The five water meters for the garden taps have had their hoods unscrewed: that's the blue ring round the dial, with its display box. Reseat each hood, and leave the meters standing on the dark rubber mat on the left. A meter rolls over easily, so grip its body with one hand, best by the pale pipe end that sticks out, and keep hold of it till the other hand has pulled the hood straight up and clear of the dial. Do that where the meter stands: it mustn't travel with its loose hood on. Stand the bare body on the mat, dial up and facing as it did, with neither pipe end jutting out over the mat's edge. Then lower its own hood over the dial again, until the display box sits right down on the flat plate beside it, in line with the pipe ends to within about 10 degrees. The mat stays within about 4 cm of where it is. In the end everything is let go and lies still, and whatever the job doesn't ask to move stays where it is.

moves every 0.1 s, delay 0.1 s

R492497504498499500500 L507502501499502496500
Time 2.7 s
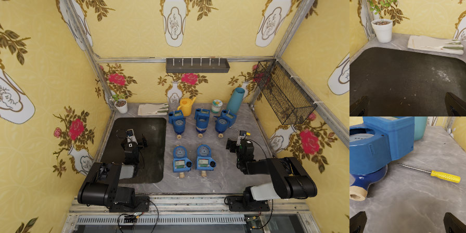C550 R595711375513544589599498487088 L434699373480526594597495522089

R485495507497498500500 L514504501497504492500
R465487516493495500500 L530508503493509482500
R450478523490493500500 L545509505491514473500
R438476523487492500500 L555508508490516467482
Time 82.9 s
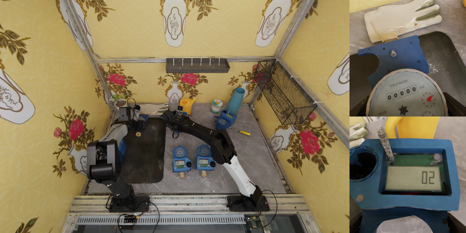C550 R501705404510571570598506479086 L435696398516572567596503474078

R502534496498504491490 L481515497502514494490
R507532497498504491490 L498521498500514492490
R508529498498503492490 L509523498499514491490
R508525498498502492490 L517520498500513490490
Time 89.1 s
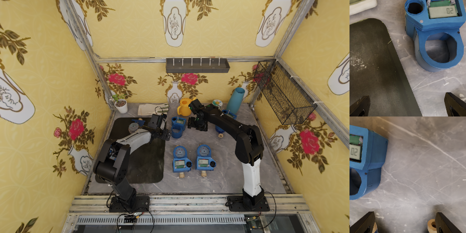C550 R531700388487596524598516491069 L480706385522580556594499465088

R531515450464479516500 L536509498497488503500
R522512452468482515500 L524509497496489503500
R516511456471484514500 L516511497496491504500
R502518461476488510500 L506512505497492504500
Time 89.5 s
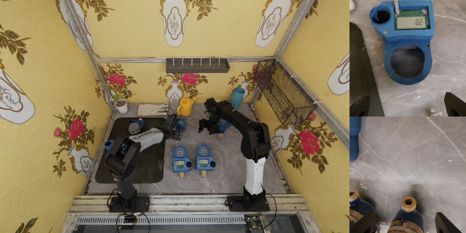C550 R544702380474596497596526498069 L495707385520580556596497471088

R492525465479491507500 L501512513498494503500
R485529470481493505500 L497512516499495503500
R485530473483495504500 L496511514499497503500
R488524478485497503500 L494508511500497503500
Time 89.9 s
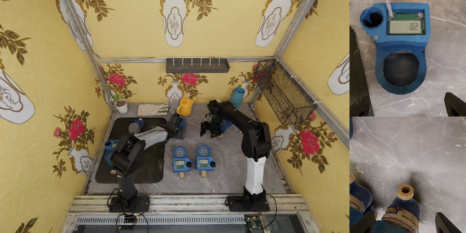C550 R545704375469594486595531503069 L498709387518581556596497473088

R492519481487498502500 L494505508500497502500
R493516486489499502500 L496505505500498502500
R494516486489499502500 L497505504499498503500
R494516486489499502500 L497505504499498503500
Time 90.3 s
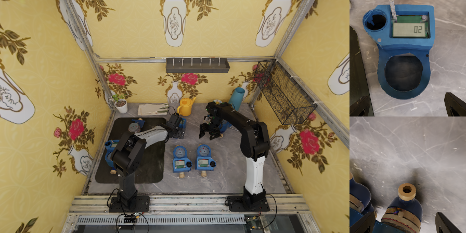C550 R544706373469594483595532503069 L498709389518581556597497474088

R494516486489499502500 L496506503499498503500
R495514487490499502500 L495507501499498503500
R497508489492499501500 L494507499499498503500
R499502492495500501500 L495505499
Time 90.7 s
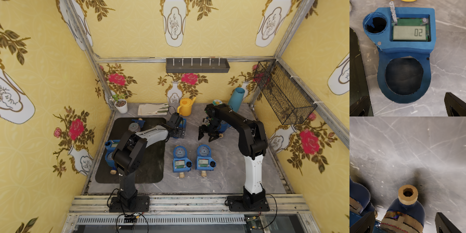C550 R542710371468592477594533501069 L498709390517581557597498475088

R500498496 L497503499
R501498498 L498502499
L499501499
hold
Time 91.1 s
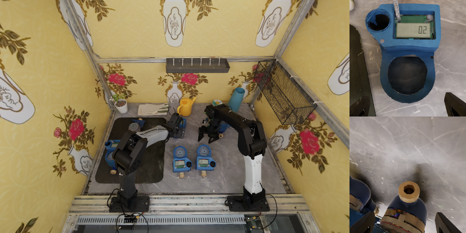C550 R542710370467591473594534500069 L497710390514581556597500476088

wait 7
L500502499499501500500
L500504499
L500512499499503500500
L501520499498504500500
L502524501498505500500
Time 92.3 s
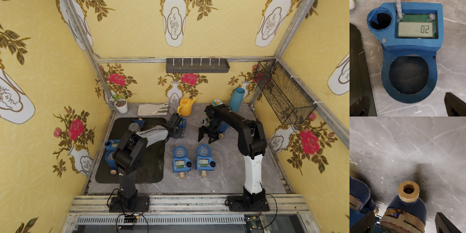C550 R542710369467591473594534500069 L496711390514581556597500476088

L503525502498505500500
L506519505499505500500
L507513509500504500500
L508509513500503499500
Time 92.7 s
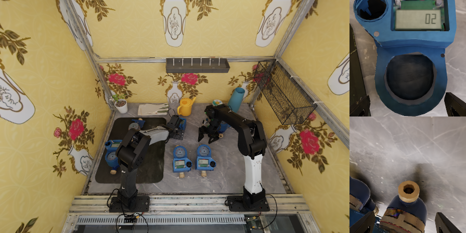C550 R542710369467591473594534500069 L496718391514583554597500474088

L510503519501503498500
L511498523502503498500
L510498524502503498500
L509500520
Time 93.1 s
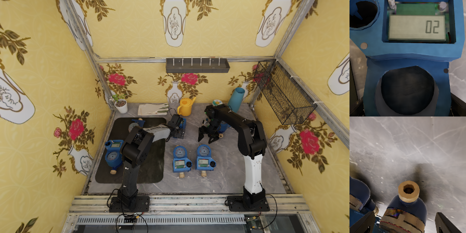C550 R542710369467591473594534500069 L498720396514583554597500474088

L508502515
L506502509
L505501506
L504500503
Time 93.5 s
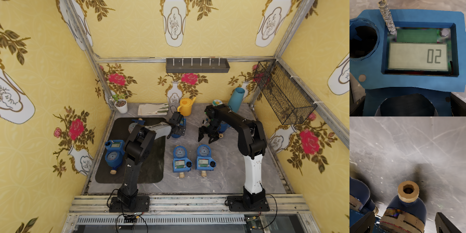C550 R542710369467591473594534500069 L499720402515582555597500474088

L504500501
L504501500
L504501500
L504501500
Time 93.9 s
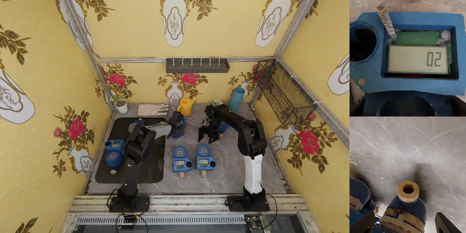C550 R542710369467591473594534500069 L500720402515583554596500473088

L503500500
L502500500
hold
hold
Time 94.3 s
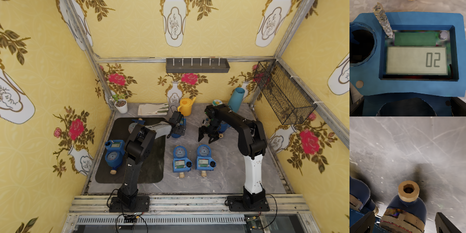C550 R542710369467591473594534500069 L500721402516583554596500472088

hold
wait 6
L502499500500500500483
L501500500500500500483
L501500500500500500485
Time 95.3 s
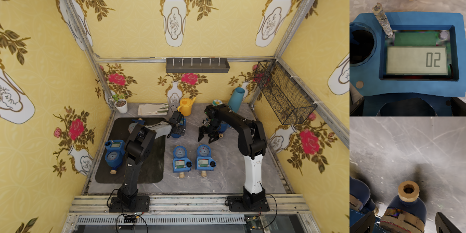C550 R542710369467591473594534500069 L500721402516583554596500472087

L501500500500500500485
L501500500500500500485
L501496500
L501492500
L500481500
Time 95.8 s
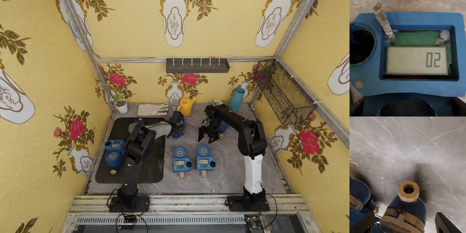C550 R542710369467591473594534500069 L500721402515583554596500472087

L500470501
L497458501
L495447503503498499490
L482443504504497499490
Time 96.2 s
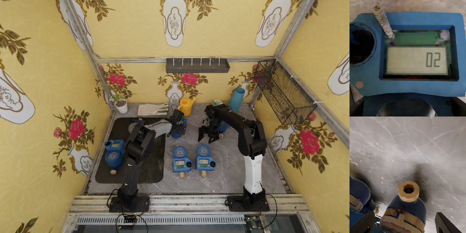C550 R542710369467591473594534500069 L500718401516586549596499471087

L469439505506496499490
L448435508506494498490
L433435510506493499490
L423438508505493500490
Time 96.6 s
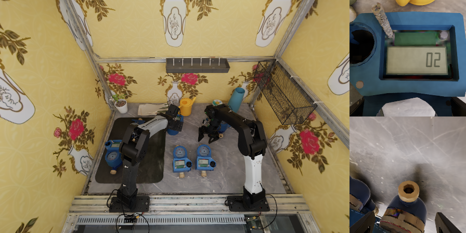C550 R542710369467591473594534500069 L492709402514586548597498474087

L421442503504494501490
L423446500503495501490
L425446498503497501490
L427446499504498501490
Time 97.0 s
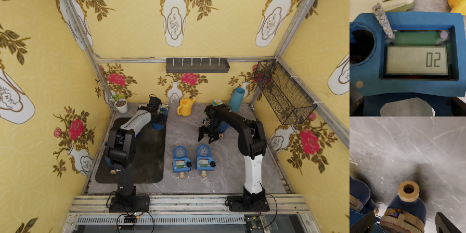C550 R542710369467591473594534500069 L465698404509587548599499485087

L427446498505499501490
L433449497505500501490
L440452496505502501490
L453459495505503501490
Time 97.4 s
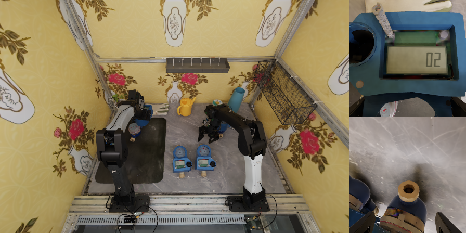C550 R542710369467591473594534500069 L440689405506588547600499491087

L462466495505504501490
L478482495504504501490
L488493496503504501490
L497504498504503501490
